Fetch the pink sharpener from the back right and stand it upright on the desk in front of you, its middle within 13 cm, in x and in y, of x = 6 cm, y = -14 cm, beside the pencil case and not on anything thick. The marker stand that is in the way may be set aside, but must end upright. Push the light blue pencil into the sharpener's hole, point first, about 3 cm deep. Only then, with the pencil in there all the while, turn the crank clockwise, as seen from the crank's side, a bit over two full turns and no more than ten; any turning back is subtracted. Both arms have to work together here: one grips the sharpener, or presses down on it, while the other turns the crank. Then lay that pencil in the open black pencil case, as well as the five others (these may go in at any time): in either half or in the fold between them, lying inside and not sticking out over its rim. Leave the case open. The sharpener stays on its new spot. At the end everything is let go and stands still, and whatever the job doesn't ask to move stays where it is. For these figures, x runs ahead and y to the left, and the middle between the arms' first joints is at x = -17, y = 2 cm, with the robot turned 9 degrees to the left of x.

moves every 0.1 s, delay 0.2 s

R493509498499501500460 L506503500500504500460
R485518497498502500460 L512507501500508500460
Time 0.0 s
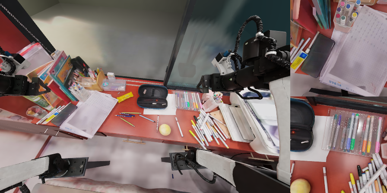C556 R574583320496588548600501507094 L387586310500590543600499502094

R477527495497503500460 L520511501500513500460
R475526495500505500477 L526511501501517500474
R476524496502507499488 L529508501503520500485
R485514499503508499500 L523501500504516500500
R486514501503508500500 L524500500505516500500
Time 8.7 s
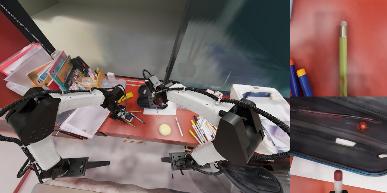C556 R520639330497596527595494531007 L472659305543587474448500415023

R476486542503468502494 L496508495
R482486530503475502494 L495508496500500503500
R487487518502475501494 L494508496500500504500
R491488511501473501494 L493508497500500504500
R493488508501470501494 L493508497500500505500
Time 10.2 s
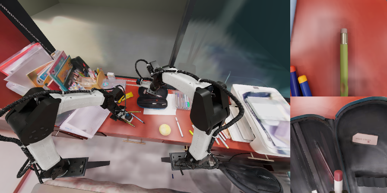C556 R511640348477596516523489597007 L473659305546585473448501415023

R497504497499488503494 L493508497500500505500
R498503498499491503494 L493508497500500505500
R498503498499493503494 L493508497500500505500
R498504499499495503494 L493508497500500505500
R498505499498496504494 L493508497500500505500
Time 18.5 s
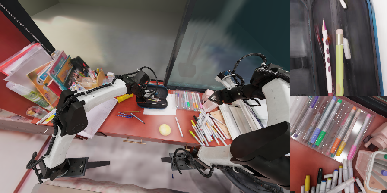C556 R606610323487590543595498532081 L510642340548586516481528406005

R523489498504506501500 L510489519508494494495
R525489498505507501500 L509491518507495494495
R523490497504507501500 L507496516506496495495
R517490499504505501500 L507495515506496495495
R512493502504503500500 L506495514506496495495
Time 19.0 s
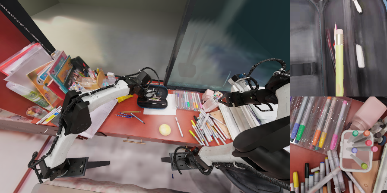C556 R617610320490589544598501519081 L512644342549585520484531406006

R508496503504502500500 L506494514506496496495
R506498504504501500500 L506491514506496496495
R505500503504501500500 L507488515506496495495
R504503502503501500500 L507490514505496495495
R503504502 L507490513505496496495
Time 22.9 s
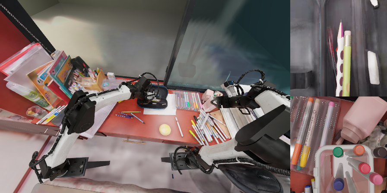C556 R620630330491586550599502514081 L514652345551582525488536407016

R504517508498501498500 L498465499
R503515506497501499500 L491456495499499500512
R501515504496500499500 L482454489497498500512
R501515503496500499500 L482459488497499500507
R501514503496500499500 L474459483497498498500
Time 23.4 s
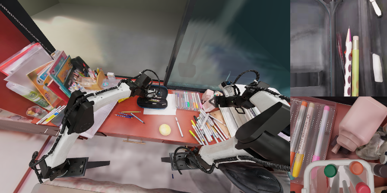C556 R620633332493586551599501513081 L514648345550583524488534407027

R501514503496500499500 L464467479495497497500
R500512501497500500500 L458477475493496497500
R501507500 L461477477493496494500
R501503500 L465475478494497492500
L469474478495497491500
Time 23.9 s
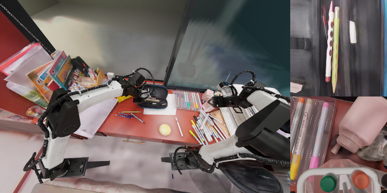C556 R620636332493587549599501513081 L500643338546587520491526404027

L469473477495497491500
L469474476495498491500
L469476476495498491500
L470484476494498491500
L472491477495498491500
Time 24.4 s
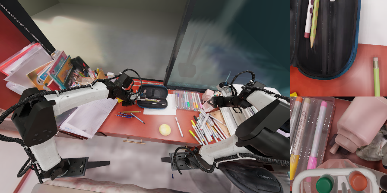C556 R621636333494587549599500513081 L485642330546587515498518402027

L476494478495499492500
L482494481496499492500
L491488486498500492500
L494488488500501492500
L495488489500501492500
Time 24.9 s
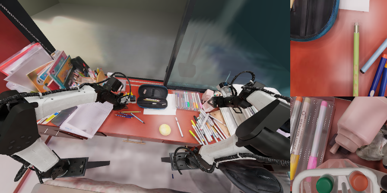C556 R621636333494587548599500513081 L473646324547587510503510401027

L494490489500501493500
L495489490500501493500
L497489490500501494500
L497488490500501494500
L497489490500501494500
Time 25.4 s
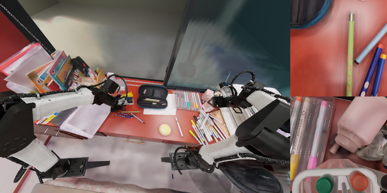C556 R621636333494587548599500513081 L470648323549587509505508400027

L497488491500501494500
L498487492501502494500
L500486493501502494500
L501485493501502494500
L502484493501502494500
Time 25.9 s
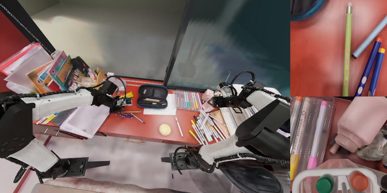C556 R621636333494587548599500513081 L468649322549587509506507400027

L502484493501502494500
L502485492501502494500
L502486494501502495500
L502491497501502497500
L501497498
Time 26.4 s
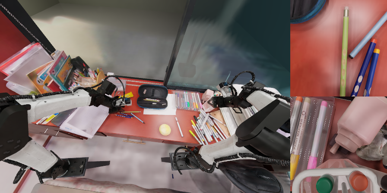C556 R621636333494587548599500513081 L469646320552585509506507400027

hold
hold
hold
hold
R500500500500500500460 L504508500498501502493
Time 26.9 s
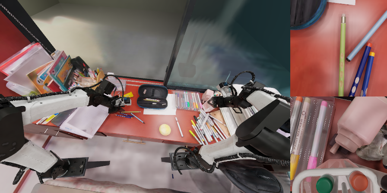C556 R621636333494587548599500513081 L469645320554584509504508400027

R500500500500500500460 L510514500496502503493
R500500500500500500477 L518524501493504505500
R500500500500500500492 L523533503490504507500
R500500500500500500492 L520533499490504506500
R500500500500500500492 L511529493492503505500
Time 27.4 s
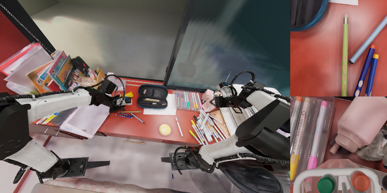C556 R621636333493587548599500513047 L472649323553585506503506400021

R500490500 L504524492494502504500
R500480500 L503525494495501503500
R499465499 L503526494495501503500
R501450501 L503525494496501503500
R501446502 L503521494497501503500
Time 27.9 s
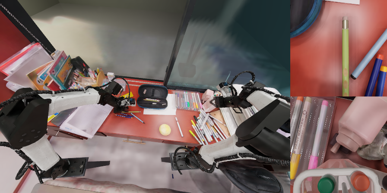C556 R620635332492588547599502513047 L474654322551586502501502400021

R487452496502502498490 L503519494497501503500
R471461488501504499490 L503519494496501503500
R471467487501504499490 L502519493496501503500
R468475484501506498490 L502518493496501503500
R468484482500508497490 L503517493496501503500
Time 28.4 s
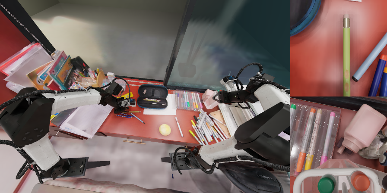C556 R614622332492587548599503512047 L475655322551586502501502400021

R463490480499510497490 L502515494497501502500
R464486483501510496490 L501508497
R467484484503512495490 L500505498
R470485485504513495490 L499505498
R470486486504513495490 L499505498
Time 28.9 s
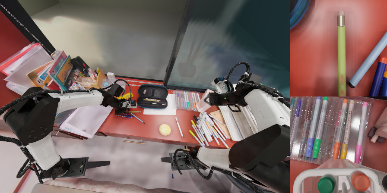C556 R597622325493589545600505507047 L475658321550587500500500400021

R472485488505514494490 L499505498
R475485490505514494490 L498505498
R484491492505513495490 L498505498
R493497495505512495490 L498505498
R503506498505510495490 L498504498
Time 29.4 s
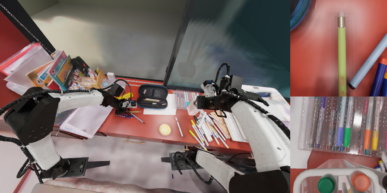C556 R580621319497589545600504500047 L476658321550586500500500400020

R508510503506508495490 L498505498
R511510507508506494490 L498505497
R511507510509505494490 L498504498
R510499512510504494490 L498504498
R510495514510503494490 L498505498
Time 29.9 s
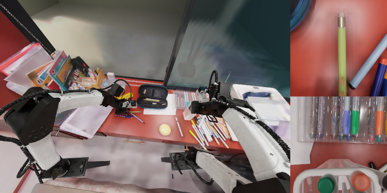C556 R578632315499592540600504493047 L476658321551586500500500400020

R510495514510503494490 L498504498
R509497512509502494490 L498504498
R509498510508502494490 L498504498
R509493511508502494490 L498504498
R508496509507502494490 L498504498
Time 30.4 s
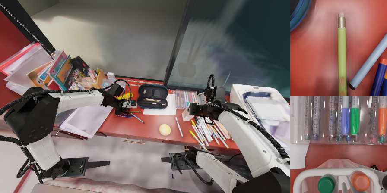C556 R578636316500590543600504492047 L476658321551586500500500400020

R508498506505502495490 L498504498
R508501505505502495490 L498504498
R508504503503502495490 L498504498
R507503501502502496490 L498504498
R507503499501502496490 L498504498
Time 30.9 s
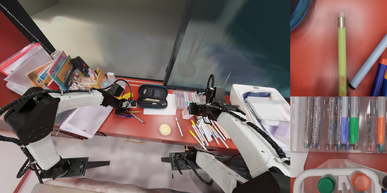C556 R579636318501588548600503493047 L476658321551586500500500400020

R506503498500502496490 L498504498
R506503497500502496490 L498504498
R506503497499502496490 L498504498
R506503497499502496490 L498504498
R506503497499502496490 L498504498
R506503497499503497490 L498504498
R506503497499502497490 L498504498
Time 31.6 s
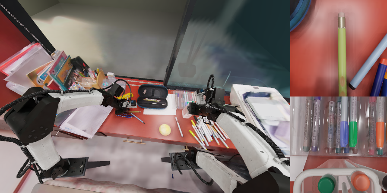C556 R579636319501587549600503493047 L476658321551586500500500400020

R506503497499502497490 L498504498
R506503497499502497490 L498504498
R506503497499502497490 L498504498
R506503497499502497490 L498505498
R506503497499502497490 L498504498
R506503497499502497490 L498504498
R506493497499502497490 L498504498499500502480
R506483497499502497490 L498505498499500502480
R506468497499502497490 L497504496498500502493
R506453497499502497490 L497504496498499502494
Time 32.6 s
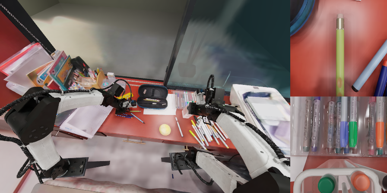C556 R579636319502587549600502492047 L476658322551586501500501400007

R506445502502502497490 L497504496498499502494
R501438502504499497490 L496492496498500502494
R496437497503496498490 L495481495498500502494
R488449493503491498490 L493466494498500502494
R482463490503487498490 L493452495
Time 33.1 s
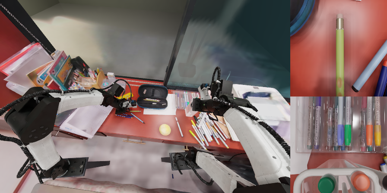C556 R579622318503589546600501492047 L476658322551586500499500400007

R477477486502484499490 L493438497
R482480489503486499490 L496439502504499499494
R476479491505482500490 L502431508508500497494
R469479490506478500490 L505429511509500497494
R465480489506475501490 L517439518511501497494
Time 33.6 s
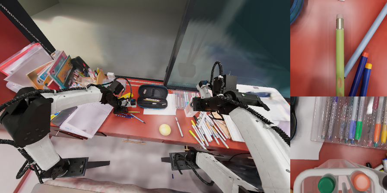C556 R573617314498590544600500506047 L474650319547588494499493400007

R467481488506476501490 L527450523514502496494
R471484488505478501490 L533463526515503497494
R471486488504479501490 L535476528513502498494
R472487487504480501490 L535484531512501499494
R472487487504480502490 L535483533513501499494
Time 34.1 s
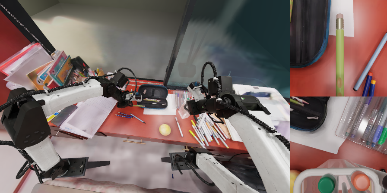C556 R562615311485589543595500533047 L486639325549587500494504400007

R479487490504485502490 L525479527512500498494
R479488490504485502490 L526476527512500497494
R477488489504483502490 L528475529513500497494
R473488487504481502490 L535475535514501497494
R479488489504485502490 L526477527512500498494
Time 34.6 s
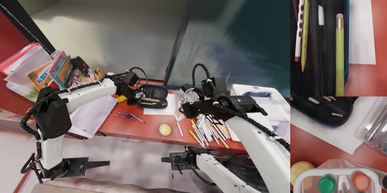C556 R553615308478589539587500550047 L498641333548587506490512401007

R475488487504482503490 L523479524511500498494
R470488485504478503490 L522479525511501498494
R462488481504473503490 L518488524511500497494
R459488480504471503490 L509499517509500498494
R460488480503472503490 L501502510507500498494
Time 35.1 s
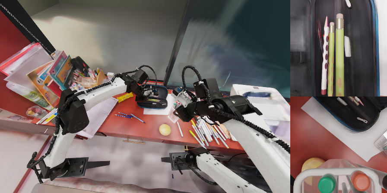C556 R543615304469589532572500569047 L510643340549586511488520403007

R461488481503472504490 L502500513508500497494
R461488482502472504490 L504492514508500496494
R460486483503472504490 L505485516509500495494
R458484484503471505490 L505481515509500495494
R457480486504471506490 L504480514508500496494
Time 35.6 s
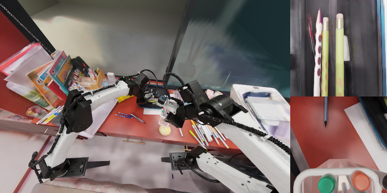C556 R528617295460590517543502590047 L509649339547588510487518403007

R463479490505476507490 L504480514508500496494
R469481493505480507490 L504479514508500496494
R479493498505487507490 L504480513507500496494
R484505502505492508490 L503481511506499497494
R487517504505495508490 L501482509505499497494
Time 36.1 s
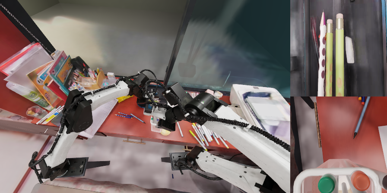C556 R517618290458591504518503598047 L510649340548587513487521403007

R490523502504496507490 L501483507504499497494
R488510505505497508490 L501484505503499497494
R486503508507497509490 L501485503502500498494
R485500508507497509490 L501486502
R487499506506497508490 L501487501
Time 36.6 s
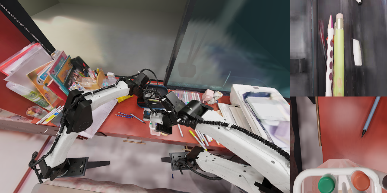C556 R517631289458591503516504599047 L511648342549586515487524404007

R489498505505497508490 L499491499
R490498505504497507490 L499495498
R490498504504497507490 L498501498
R490496505504497507490 L498504498
R491495504504497506490 L498505498
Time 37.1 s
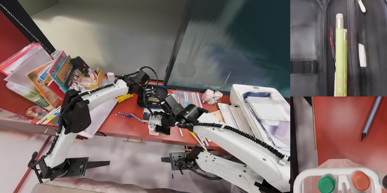C556 R517636289457590505516503599047 L511644343551584517488527405007

R493498503503498505490 L499505497
R495501501502498504490 L499505498
R496503500501498503490 L499504498
R498503499 L499504499
R499503498 L500504499
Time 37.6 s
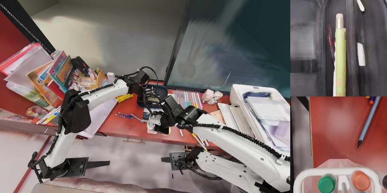C556 R515636291452588507515500599047 L511644342551585517488526404007

R500503498 L500504499
R501503498 L500503500
R501503498 L500503500
R502503498 L500503500
R501503498 L500503499
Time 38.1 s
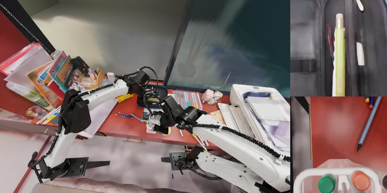C556 R514636291451587507515500599047 L511644342550585517488526404007

R502503498 L500503499
R502503498 L500503500
R501503498 L500503500
R501502498 L500503499
R502503498 L500503499
R502502498 L500503500
R502503498 L500503500
R501503498499499499528 L500507499
R501503497499499499528 L500512499
R501497499500499500517 L500521500
R498486503 L500530500
R499471503502500502500 L500531500
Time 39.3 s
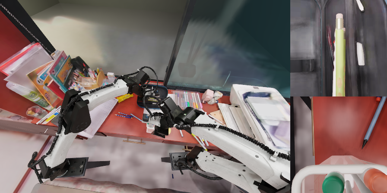C556 R515639290453588504513502599073 L511644342550585517488526404007

R500455503502500503500 L501528500
R499448505503500504500 L502523501
R501442504504501504500 L502520501500500499514
R504444499502501503500 L501518501500500500510
R506443497 L500518500499500500507
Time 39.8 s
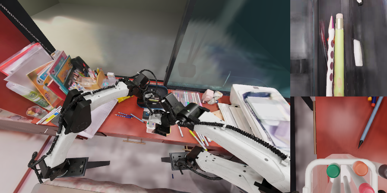C556 R515630291453588505512501599073 L511649342551585517488526404008

R512449500501504503500 L500515499
R519456502501507503500 L500514499
R528469507502513503500 L500499499
R533477511504516504500 L500484499
R528481511504515504500 L500478499
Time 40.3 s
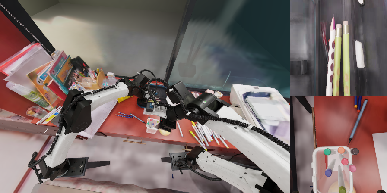C556 R520616293454588509520500598073 L511649342551584517488527404016

R529485512505516504500 L493472495499500500531
R532490514504517504500 L484473489497501501531
R527491511504515504500 L482476488496501501516
R525490510505514504500 L472474484497501500500
R523490511505513504500 L465478480497502498500
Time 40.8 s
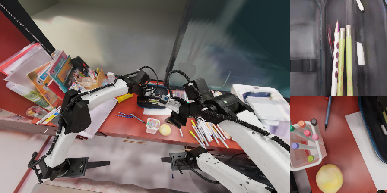C556 R535614300457587525544497590073 L510643342549586516487525404047

R525490513506514504500 L460485476496502498500
R526489515506515504500 L463485479497503496500
R526489516508515505500 L466485481499504495500
R525487518509515505500 L469485482500504494500
R525487520510515504500 L468484482500504494500
